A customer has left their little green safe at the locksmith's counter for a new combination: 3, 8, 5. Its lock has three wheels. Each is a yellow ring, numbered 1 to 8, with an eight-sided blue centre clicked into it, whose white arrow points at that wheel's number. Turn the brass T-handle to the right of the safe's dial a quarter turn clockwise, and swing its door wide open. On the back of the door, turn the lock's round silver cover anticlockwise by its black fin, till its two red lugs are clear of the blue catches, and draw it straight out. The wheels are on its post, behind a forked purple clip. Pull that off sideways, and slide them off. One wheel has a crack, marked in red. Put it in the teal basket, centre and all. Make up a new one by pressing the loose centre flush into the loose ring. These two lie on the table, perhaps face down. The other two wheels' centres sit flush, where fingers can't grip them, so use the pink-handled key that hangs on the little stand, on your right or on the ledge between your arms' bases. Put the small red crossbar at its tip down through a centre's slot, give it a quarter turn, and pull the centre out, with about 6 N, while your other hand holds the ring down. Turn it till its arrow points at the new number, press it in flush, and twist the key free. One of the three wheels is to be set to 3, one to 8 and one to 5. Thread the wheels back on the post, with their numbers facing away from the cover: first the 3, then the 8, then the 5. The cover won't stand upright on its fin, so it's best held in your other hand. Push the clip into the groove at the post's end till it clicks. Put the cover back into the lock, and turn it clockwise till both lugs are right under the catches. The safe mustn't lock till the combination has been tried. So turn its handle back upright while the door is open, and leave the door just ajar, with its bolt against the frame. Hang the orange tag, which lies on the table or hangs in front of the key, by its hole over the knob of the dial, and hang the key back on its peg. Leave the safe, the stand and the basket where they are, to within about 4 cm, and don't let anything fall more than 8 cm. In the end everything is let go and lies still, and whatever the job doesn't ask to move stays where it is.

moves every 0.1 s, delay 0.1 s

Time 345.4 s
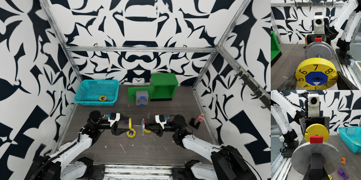C549 R517661319400500500500500600014 L498655318600502503503499400067

L505503499
L503502499
L502500499
L502500498
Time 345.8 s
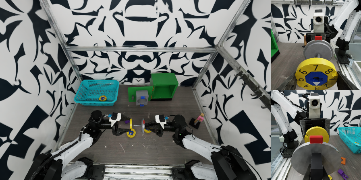C549 R517660319400500500500500600014 L498656318600503502502498400067

L502500498
L502500498
L502500498
L502500498
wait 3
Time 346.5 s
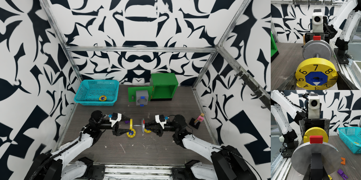C549 R517660319400500500500500600014 L499656317600503501501498400067

hold
L501501501
L503501500499500501500
L504502500
L505503500498501501500
L505504501
L505505502498502501500
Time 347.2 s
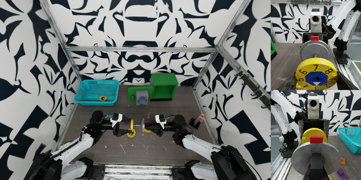C549 R517660319400500500500500600014 L500656316600503499499497400067

L504503502
L502501502
L501501501
hold
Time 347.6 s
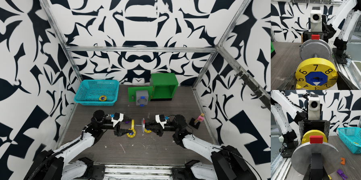C549 R517660319400500501501500600014 L501657317600504498499496400067

hold
hold
hold
hold
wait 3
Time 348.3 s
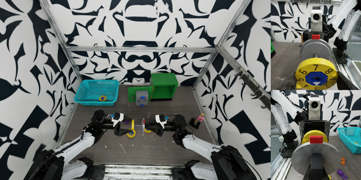C549 R517660319400500501501500600014 L501657317600504498498496400067

L502500500
L503500500
L504500500
L504500500500501500500
L504500500
L504500500
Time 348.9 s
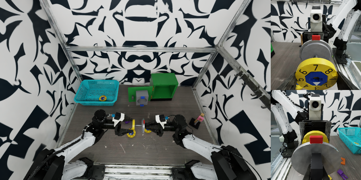C549 R517660319400500500500500600014 L502657317600504497497496400067

L504500500499501500500
L504500500
L503500501
hold
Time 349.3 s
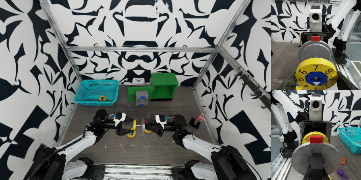C549 R517660319400500500500500600014 L504657317600504496496495400067

hold
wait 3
L503499500
L506500500
L506500500501500500500
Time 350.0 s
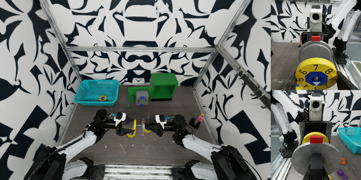C549 R517660319400500500500500600014 L504657317600504496496496400067

L507500500
L507501500
L506501499
L507501499
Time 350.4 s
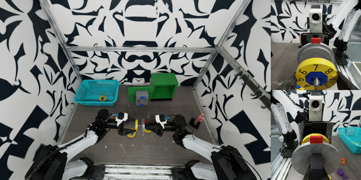C549 R517660319400500501501500600014 L507657317600504496496496400067

L508501499501500500500
L507501499
L507501499
L507501499501500500500
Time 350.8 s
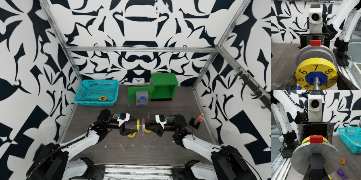C549 R517660319400500501501500600014 L509657317600504496497497400067

L506501499
L507501499
L507501499
L507501499501500499500
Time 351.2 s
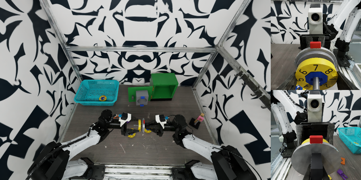C549 R517660319400500501501500600014 L511657317600504497497498400067

L507502499
L507502499
L506502499
L504502498
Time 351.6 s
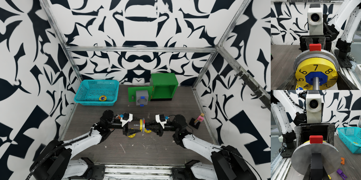C549 R518660319400500502502500600014 L513657317600504498498500400067

L504501497
R499500498 L503501496
R499500498 L503502496
R499500498 L503502496
R499500498 L503501496
R499500498 L503502496
R499500498 L503502496
R499500498 L503502496
R499500498 L503502496
R500500498 L502501498
L501500499
R499500498 L501500499499501501523
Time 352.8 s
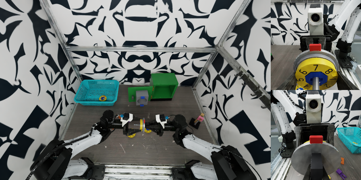C549 R518660319400500502502500600014 L513657318600503498498500400067

R500500498 L501500500499500501523
L500501500499500501515
L498503501
L498504502
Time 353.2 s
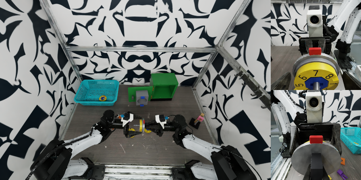C549 R517660319400500501501500600014 L514656317600503496496500400089

L498503502
L498503502
L498503502
L484503502
L471502502
R509500499 L464503501
R519501500 L463506496
R532501502500504500490 L481522496497500513500
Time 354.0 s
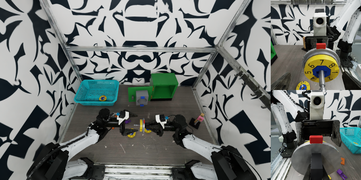C549 R519659320400499502502499600014 L506655320600503500500501400089

R540503500499508500490 L498535500495498526500
R551503502498517500490 L513544506495495536500
R559502506498525500490 L520553511494492543500
R565502510497532501490 L519568514492489548500
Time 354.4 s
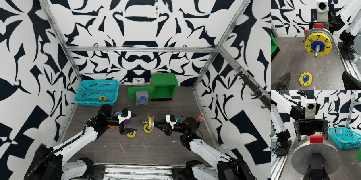C549 R536657322402498521521494598014 L511658322597525502502501400089

R566504513495534501490 L515576516491487551500
R566508516493535502490 L511573517493486552500
R566509519491535504490 L509566518495486551500
R567511519491535505490 L507562519496486550500
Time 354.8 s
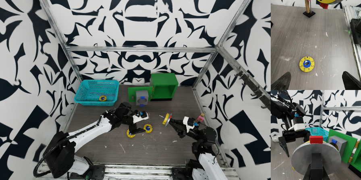C549 R559653326418495557557488581014 L523677327575566507511498401089

R568510520492536506490 L505560519496485550500
R570508520494537507490 L502558518495485550500
R571508520495537507490 L500556516495484551500
R549508514495526506490 L488541508495487538500
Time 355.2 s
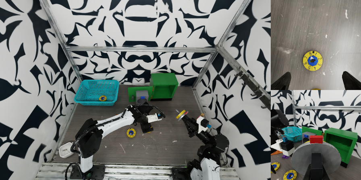C549 R582652331446494584584491554014 L535692334539591512520505402089

R527509509496515505490 L475526500496490526500
R510509505496507504490 L466512494496493517500
R505507503497504503490 L475503498498495510500
R504507503497503503490 L483501499498496506500
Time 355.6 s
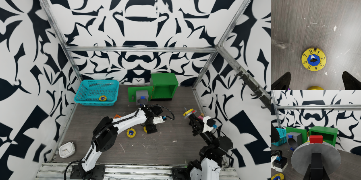C549 R588653332456494590590494544014 L532699333520597512523507403089

R504506502498502503490 L487500500498497504500
R503506502498502502490 L488500500498497503500
R503506502498502502490 L489500500499498503500
R502506502498502502490 L489500501499498503500
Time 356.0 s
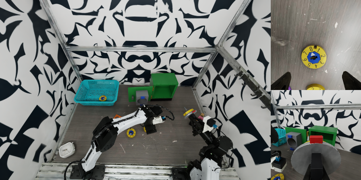C549 R588653332456494590590495543014 L532699333519597512524508403089

R503506502498502502490 L489500501499498503500
R503506502498502502490 L489500500499498503500
R503506502498502502490 L489500500498498503500
R503506502498502502490 L489500500498498503500
R503506502498502502490 L489499501498498503500
R503506502498502502490 L489500500498498503500
R502506502 L490500500499498502500
R501505501 L490500500499498503500
R500504500 L490500500498498503500
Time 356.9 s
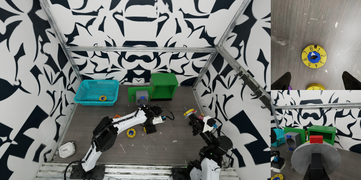C549 R589654333458495591591496542014 L532699333519598512524508403089

R499503500 L489500501498498503500
R499503500 L489500501498497502500
R499503500 L490501500498498502500
R499502500 L490501500499498502500
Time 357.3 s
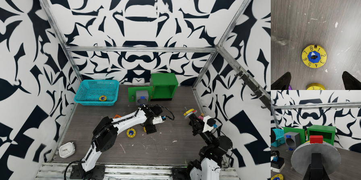C549 R589654333458495591591497542014 L532698333518598512524508403089

R499502500 L489501501499498503500
R499502500 L489501501499498503500
R499502500 L490501500498498502500
R499502500 L490501500498498502500
R499502500 L490501500498498502500
R499502500 L489501500499498503500
R499502500 L489501501499498503500
L490501500499498503500
L490501500498498502500
L490501500498498502500
L493510503496498506500
L496519505493498509500
L498527507491499512500
L495535505489499515500
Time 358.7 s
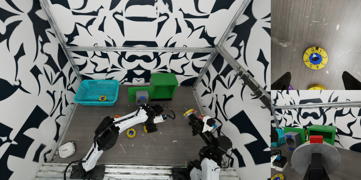C549 R589655333458495591591497542014 L535700336516598511524507403089

L488529499490499514500
L486524497492499512500
L486519496493499509500
L489515498495499507500
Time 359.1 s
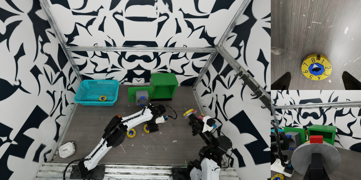C549 R589655333458495591591497542014 L535707337508600505524503403089

L489517498496499506500
L488518498496499506500
L488518498497499505500
L488520498497499505500
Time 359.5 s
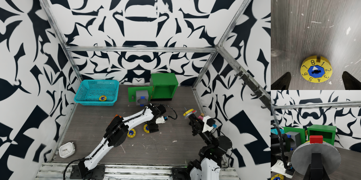C549 R589655333458495591591497542014 L535709337507600504524503403089

L488522498496499505500
L489522498497499505500
L489520499497499504500
L489519498497499505500
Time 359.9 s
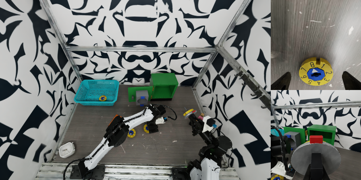C549 R589655333458495591591497542014 L535711337506600504524502403089

L489516498497499505500
L489514498497499504500
L489513499497499504500
L489513498497499504500
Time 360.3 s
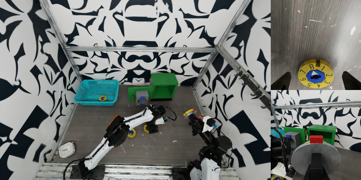C549 R589655333458495591591497542014 L535712337506600504524502403089

L489512498497499504500
L489512498497499505500
L488512498497499505500
L488512498497499505500
L489512498497499505500
L488512498497499505500
L488512498497499505500
L489512498497499505500
L489512498497499505500
L488512498497499505500
L489512498497499504500
L489512498497499504500
L488512498497499505500
L488512498497499505500
L488512498497499505500
L488512498497499505500
L488512498496499505500
L489511498497499504500
L491509497497500504500
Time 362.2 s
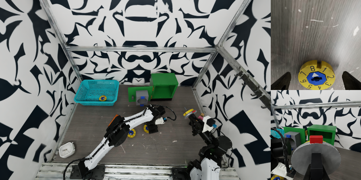C549 R589655333458495591591497542014 L534714337505600503524502403089

L493505497498500503500
L495504497
L495504497
L495504497
L495504497
L494505497498500502500
L493505496498499503500
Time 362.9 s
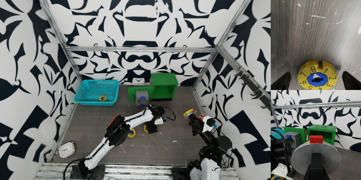C549 R589655333458495591591497542014 L534714337504600503525501403089

L493505497
L495503498
L496503498
L496503498
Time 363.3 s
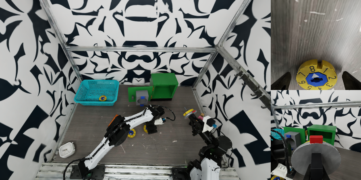C549 R589655333458495591591497542014 L533715337503600502525501403089

L496503499
L496503499
L496503499
L496503499
L496503499
L496502499
L497502499
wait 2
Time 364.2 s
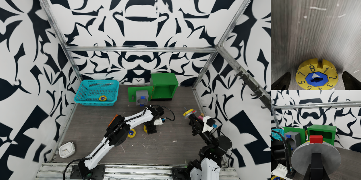C549 R589655333458495591591497542014 L532716336502600501525501403089

hold
hold
L500500499500500500471
L500500499500500500471
L500499500500500499484
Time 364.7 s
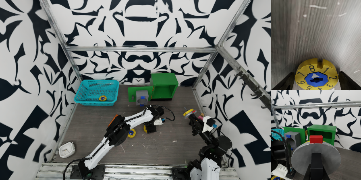C549 R589655333458495591591497542014 L532716336502600501525501403067

L501499500500500499494
L501499500500500499494
L501499500500500499494
L500485500500500499504
L500472500
L494457496502501492500
L490445495504502484500
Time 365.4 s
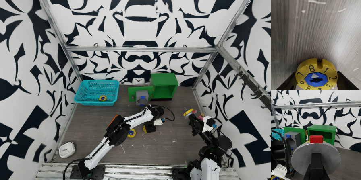C549 R589655333458495591591497542014 L530714336500600500526500403067

L480434490507504471500
L482423492511505457500
L486420494514507448500
L493422496515509444500
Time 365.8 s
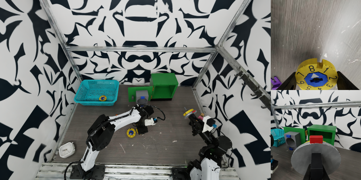C549 R589655333458495591591497542014 L513700328521598500527494404067

L498425497516510443500
L496426493517512443500
R480501495500490500490 L493423489517513444500
R460502491500480500490 L491418487519513443500
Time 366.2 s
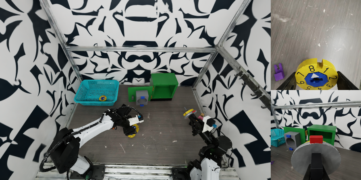C549 R588655333457495590590497543014 L502687324563577507525489404067

R444503486500472499490 L489414486520514443500
R439503484500469499490 L484414481521515444500
R439502483501468498490 L487417480521515448500
R440502483502469498490 L489421478521515451500
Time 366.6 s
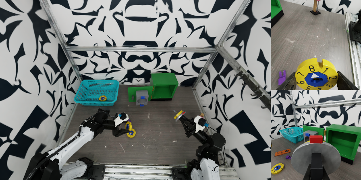C549 R568656329431496572572498569014 L492671322591538514520488403067

R442502484502469498490 L502435481518515464500
R443499484503470498490 L511446483516514477500
R444496485505470498490 L519454488516512486500
R444490486508471499490 L522466490514510491500
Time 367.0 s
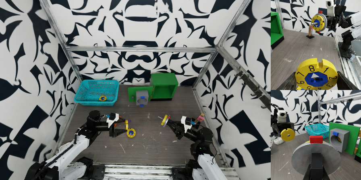C549 R548661324410499544544506590014 L493661319599512509510490401067

R444487487510471500490 L517474493511507494500
R444486487511471500490 L509477497511504495500
R450484489512474501490 L504477500511502495500
R455484491512478502490 L503477500511502496500
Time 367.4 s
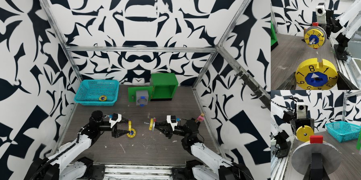C549 R528662320401500513513507599014 L497660317599510504505490401067

R465487494510486502490 L503478499511502496500
R472489497509493502490 L503479499511502496500
R484489500508497502490 L503479499511502496500
R492490504507500502490 L503479499511502496500
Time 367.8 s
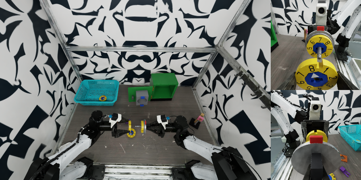C549 R518661317400500499499504600014 L497660317599509504505490401067

R497491506506501502490 L503479499510502496500
R499492506506501502490 L503479499510502496500
R499492506506501502490 L502481499509501497500
R499492505505500502490 L502482499509501497500
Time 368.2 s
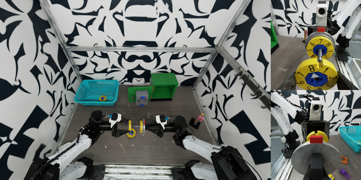C549 R518661317400499500500503600014 L497659317600509504505492400067

R499493505505500501490 L502482499508501497500
R499493504505500501490 L502482499508502497500
R499493504505500501490 L502482499508501497500
R499493504505500501490 L502482499509501497500
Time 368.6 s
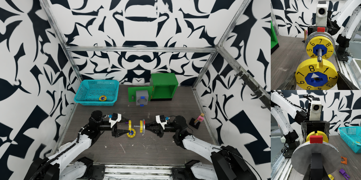C549 R518661318400499500500502600014 L497659317600509504505492400067

R499493504504500501490 L502482499509502497500
R499493504504500501490 L502482498509502497500
R499493504504500501490 L502482499509501497500
R499493504504500501490 L502482499509501497500
R499493504504500501490 L502482499509501497500
R499493504504500501490 L502482499508502497500
R499494504504500501490 L502482499508501497500
R499497502 L502483499508501498500
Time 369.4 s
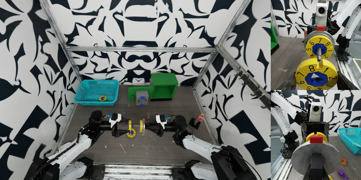C549 R517659318400498500500499600014 L497659317600508504505493400067

L502485498507501498500
L501486499507501498500
L501488499506501498500
L501488500506501498500
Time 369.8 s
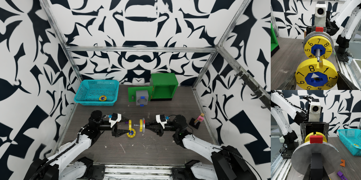C549 R517659318400498500500499600014 L497658317600508504504494400067

L501488499506501498500
L501488499506501498500
L501488500506501498500
L501488500506501498500
L501488500506501498500
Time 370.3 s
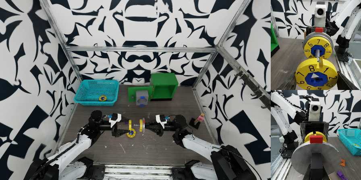C549 R517659319400498500500498600014 L497658317600508504504494400067

L501488499506501498500
L501488499506501498500
L501489499505501498500
L501490499505501499500
